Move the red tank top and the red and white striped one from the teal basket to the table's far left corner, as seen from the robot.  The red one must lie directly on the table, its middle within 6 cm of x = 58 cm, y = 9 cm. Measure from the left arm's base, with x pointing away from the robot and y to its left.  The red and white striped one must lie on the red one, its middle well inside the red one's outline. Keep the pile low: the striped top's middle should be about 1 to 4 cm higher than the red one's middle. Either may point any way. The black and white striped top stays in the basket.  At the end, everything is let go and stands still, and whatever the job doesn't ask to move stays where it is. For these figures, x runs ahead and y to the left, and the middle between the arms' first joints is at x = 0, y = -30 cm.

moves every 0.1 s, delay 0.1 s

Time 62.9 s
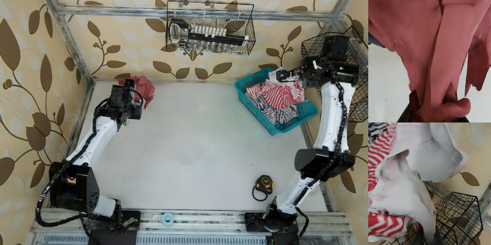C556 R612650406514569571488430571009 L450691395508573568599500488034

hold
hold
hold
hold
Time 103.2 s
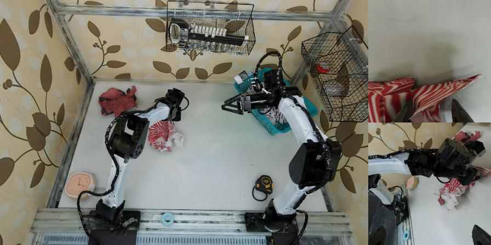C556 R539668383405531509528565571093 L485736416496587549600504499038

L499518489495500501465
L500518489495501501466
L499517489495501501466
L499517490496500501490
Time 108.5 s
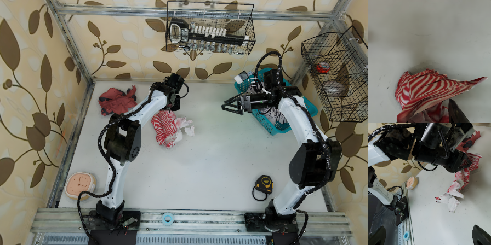C556 R539668383405531509528565571093 L483711415494588548600506502034

L499460490494514510490
L495477492495518512490
L491491495496522514490
L487500500498526516490
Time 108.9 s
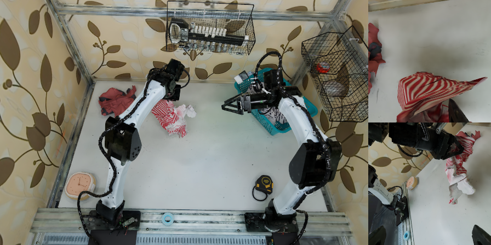C556 R539668383405531509528565571093 L484696416495587550599512489034

L486497506502529515490
L483492511505531514490
L483479516510532511490
L487470520513533509490
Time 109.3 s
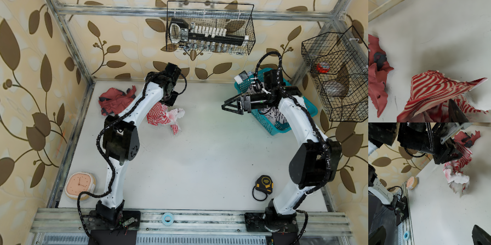C556 R539668383405531509528565571093 L478702415493588547589527463034

L490468521514534509490
L492470521514535509490
L493474520513535510490
L493475519513535510490
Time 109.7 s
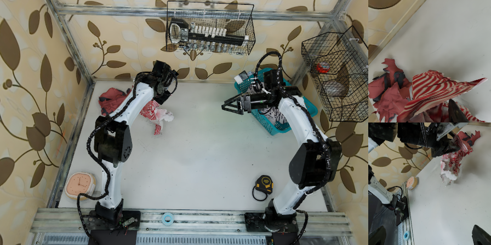C556 R539668383405531509528565571093 L472699420499584554571539441034

L493473520513535509490
L493472519514535509490
L493470519514536509490
L494470517514536509490
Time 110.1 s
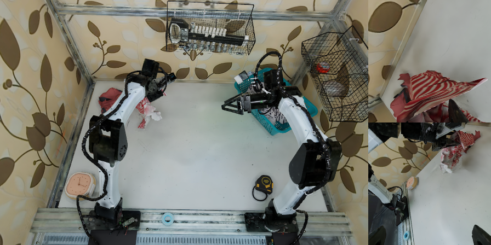C556 R539668383405531509528565571093 L467698425506582558545549426034

L495470517514537509490
L501471513513528506490
L506473510511520502490
L510473509510512499490
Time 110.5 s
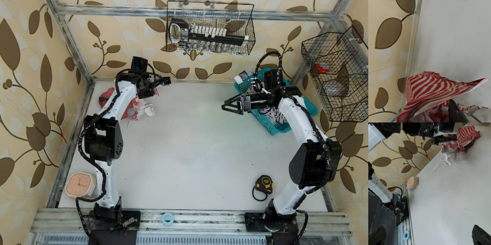C556 R539668383405531509528565571093 L462697428515580558519555419034

L510474508509508497490
L509475508508506496490
L508475507508505496490
L506477507507504496490
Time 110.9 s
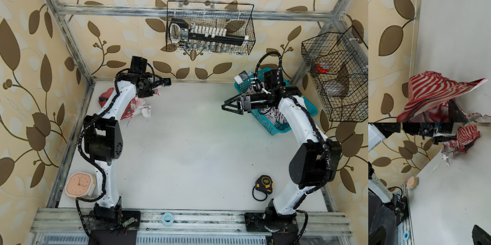C556 R539668383405531509528565571093 L463696429518579559513558419034

L503481505505502497490
L501486502503501498490
L499491500
L498496498
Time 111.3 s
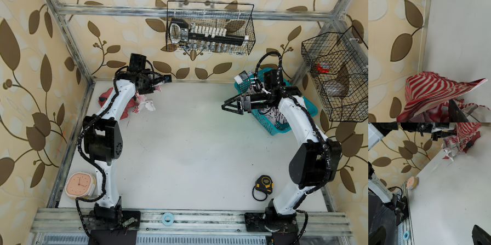C556 R539668383405531509528565571093 L465692431522575562512561422034

L499499498
L499502499
L499504499
L499504499
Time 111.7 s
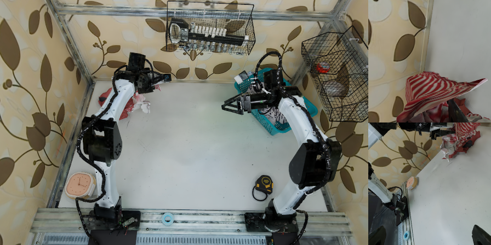C556 R539668383405531509528565571093 L465690431523574563513562423034

L499504499
L499504499
L499504499
L499504499
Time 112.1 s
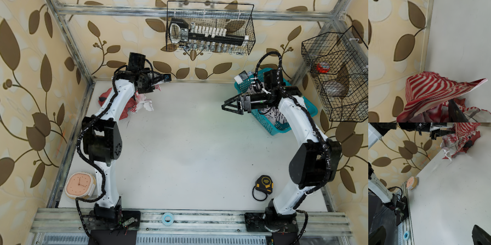C556 R539668383405531509528565571093 L465690431523574563513562423034

L499504499
L499504499
L499503499
L499503499
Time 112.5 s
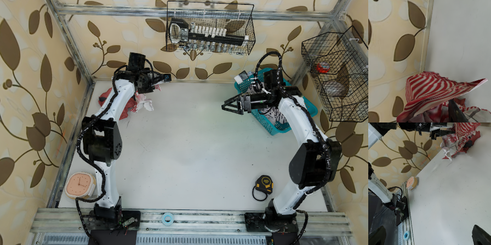C556 R539668383405531509528565571093 L465690431523574563513562423034

L499503499
L499503499
L500503499
L500503499
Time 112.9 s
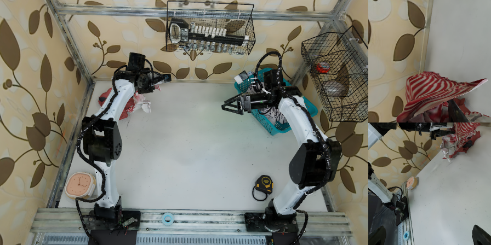C556 R539668383405531509528565571093 L465690431523574563513562422034

L500502500
L500502500
L500502500
hold
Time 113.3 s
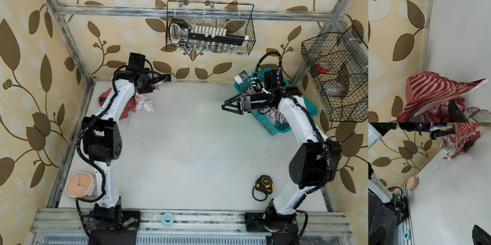C556 R539668383405531509528565571093 L465690431522575563513561422034

hold
hold
hold
hold
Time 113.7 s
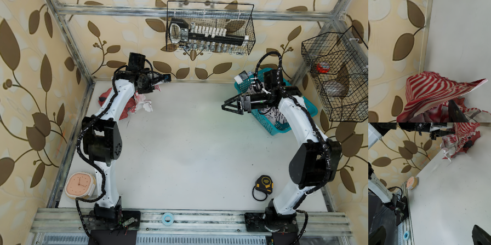C556 R539668383405531509528565571093 L464690431522575563513561422034

hold
hold
hold
hold
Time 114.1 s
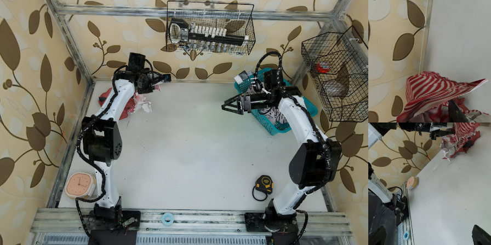C556 R539668383405531509528565571093 L464690431522575563513561422034

hold
hold
hold
hold
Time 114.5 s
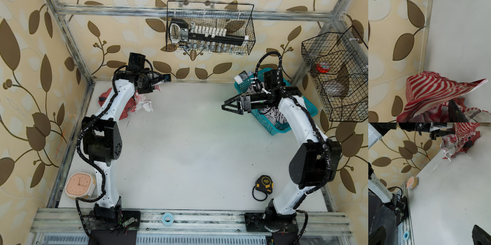C556 R539668383405531509528565571093 L464690431522575563513561422034

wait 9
L492499502501500502490
L484497505502500504490
L469493510504500507490
L456489514506500510490
L448487517508500511490
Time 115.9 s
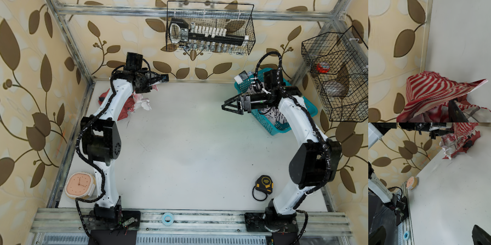C556 R539668383405531509528565571093 L460690432520575563511563423034

L448486519509501512490
L450490521510503513490
L452490523511504513490
L452492525512505514490
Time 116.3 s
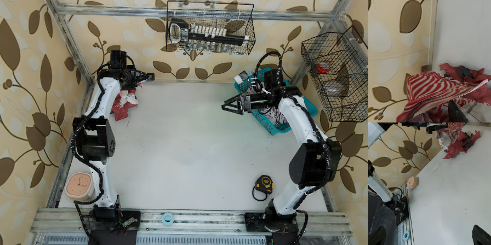C556 R539668383405531509528565571093 L442689436511573567504567426034

L452492526512505514490
L452491526512505513490
L453490527512505513490
L470488521511505509490
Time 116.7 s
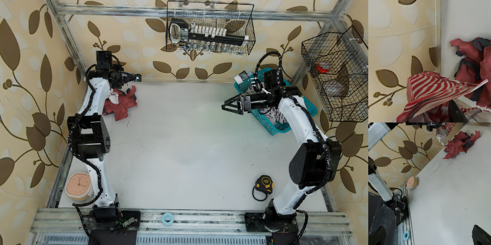C556 R539668383405531509528565571093 L426690441503570572493572431034

L487487516509505506490
L501486511507505503490
L505488509506504501490
L505489509505503500490
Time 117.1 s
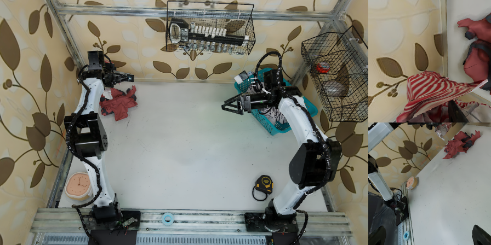C556 R539668383405531509528565571093 L418690444500567575488574434034

L505490508505503500490
L504491507504502499490
L503494505503502499490
L502497503
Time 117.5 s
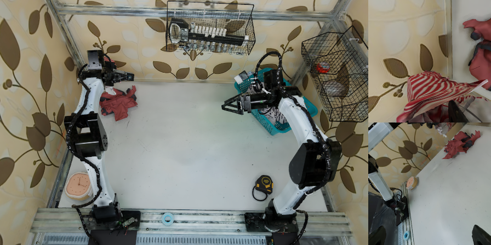C556 R539668383405531509528565571094 L419687445501564577487576437034

L501500502
hold
hold
hold
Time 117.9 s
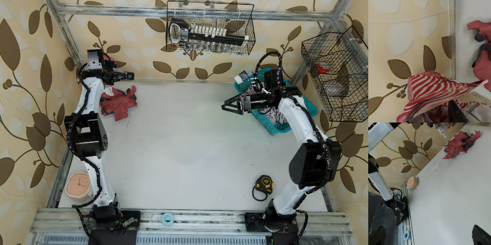C556 R539668383405531509528565571094 L419687446503563578486577438034

hold
hold
hold
hold
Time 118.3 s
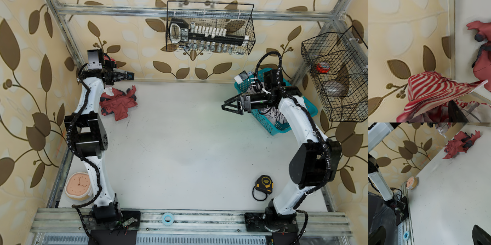C556 R539668383405531509528565571093 L419687446503563578486577438034

hold
hold
hold
hold
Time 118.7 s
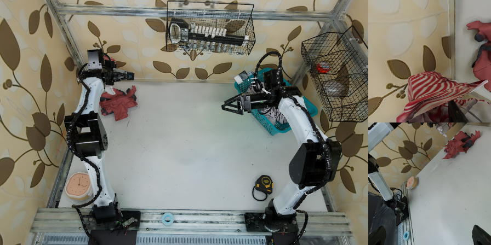C556 R539668383405531509528565571093 L419687446503563578486577438034

hold
hold
hold
hold
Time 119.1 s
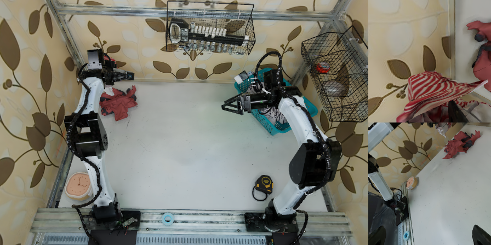C556 R539668383405531509528565571094 L419687446503563578486577438034

hold
hold
hold
hold
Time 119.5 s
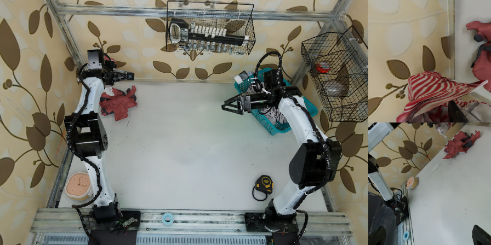C556 R539668383405531509528565571094 L419687446503563577486577438034

hold
hold
hold
hold
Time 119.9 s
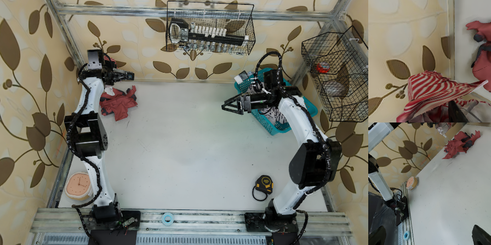C556 R539668383405531509528565571094 L419687446503563577486577438034

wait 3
L496503497
L492506494499499501490
L484512489498499501490
L478518484497499501490
L470518481497499501490
L468510480499499502490
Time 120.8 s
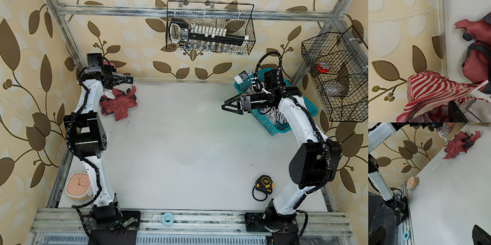C556 R539668383405531509528565571094 L416695443502568574487573433034

L472502482501500502490
L476499483502501502490
L489501488502502502490
L500506491501501502490
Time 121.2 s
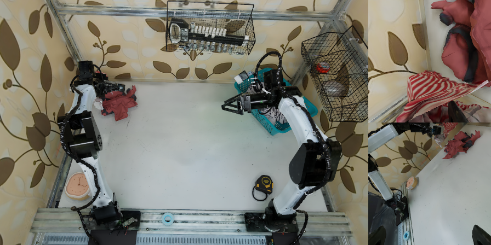C556 R539668383405531509528565571094 L406702438499571570488569429034

L510511494500501502490
L513513496499500503490
L518510500499500503490
L522511502
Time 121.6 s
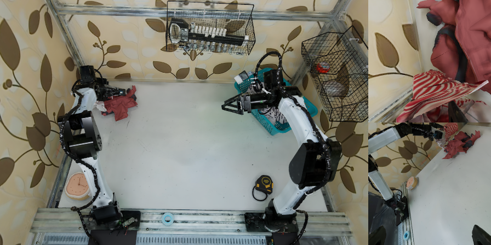C556 R539668383405531509528565571094 L407707436499573568487568427034

L525513503498499502490
L525518503497497501490
L525521503496496501490
L524525505496496500490
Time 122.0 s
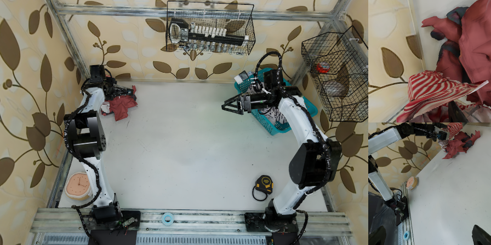C556 R539668383405531509528565571094 L416708438498573569484568428034

L514522503496496500490
L504515501497496500490
L497508500499496500490
L495504500499496500490
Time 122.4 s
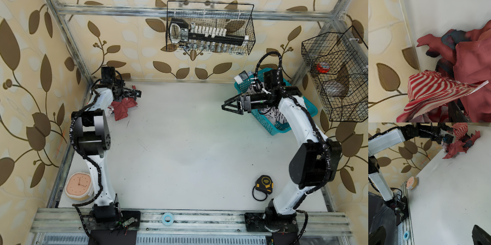C556 R539668383405531509528565571094 L423713439498575566484565426034

L496504499499497500490
L496504499
L497506499
L498505499
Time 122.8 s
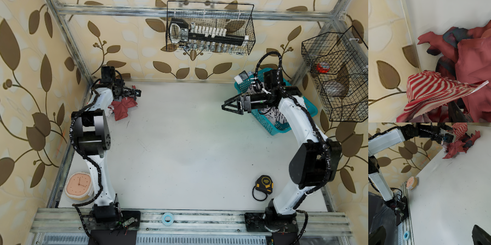C556 R539668383405531509528565571094 L422713440497575567485565426034

L498505499
L499504499
L499502499
hold
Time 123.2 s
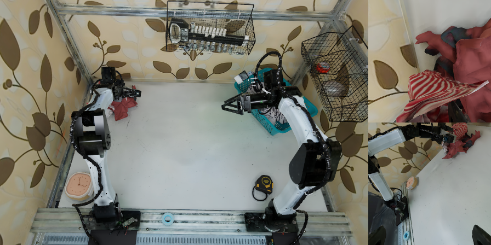C556 R539668383405531509528565571094 L422714440496575566486565425034

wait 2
L503503501
L507506502
L515510506498500500490
L522512509
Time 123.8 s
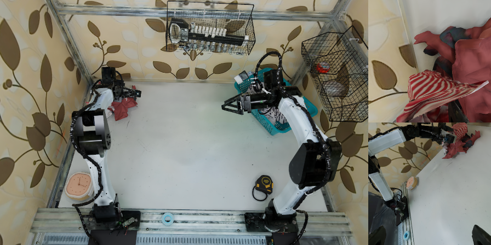C556 R539668383405531509528565571094 L422715440496576565487564425034

L527513511498499501490
L532512510
L529512509498500501490
L524511509498499500490
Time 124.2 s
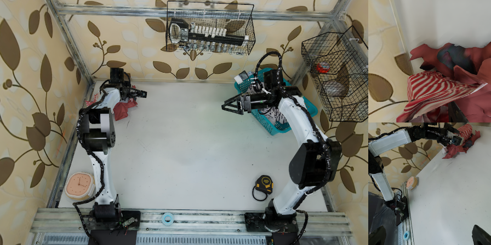C556 R539668383405531509528565571094 L428720443494577563487562423034

L521513507
L521516505498500500490
L523520503497501500490
L525522504496501500490
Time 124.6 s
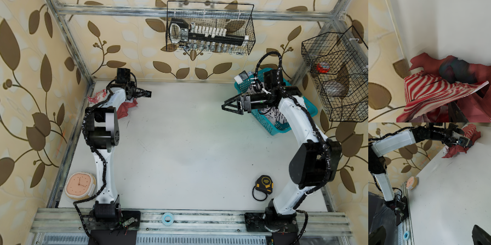C556 R539668383405531509528565571094 L432724445492578563488562422034

L522519502496502500490
L517513498497502500490
L511508495497502499490
L507506495497501499490
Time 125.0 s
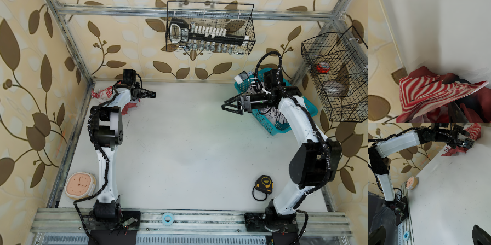C556 R539668383405531509528565571094 L436727447492578562488561422034

L507506495497501499490
L507506495497501499490
L507506495497502500490
L507506495497502500490
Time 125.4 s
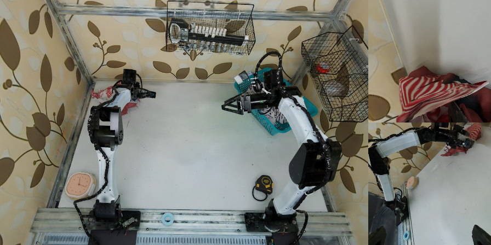C556 R539668383405531509528565571094 L436727447492578562488561422034

L506506495497502500490
L505505496
L504505496
L503505496
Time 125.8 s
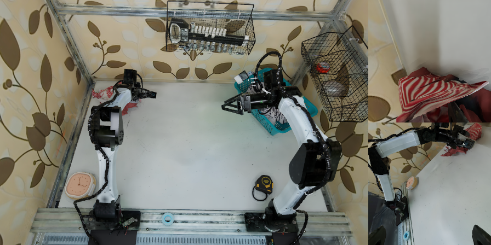C556 R539668383405531509528565571094 L437727447492578562488561422034

L503505496
L502505497
L501504497
L500504498
